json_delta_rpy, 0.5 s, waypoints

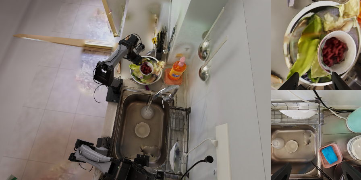R 273 -273 527, 47 0 -88, 0 -100 0, 92. L 135 428 357, 38 6 -92, 79 -54 29, 60. Camera 203 -189 1428, -5 35 -94, 99 14 0

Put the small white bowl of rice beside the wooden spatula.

{"right": {"position": {"x": 0.0, "y": 0.0, "z": 0.1}}, "left": {"position": {"x": 30.2, "y": 5.3, "z": -48.6}, "rotation": {"roll": 0.4, "pitch": -1.5, "yaw": 0.2}, "grip": 0.52}}
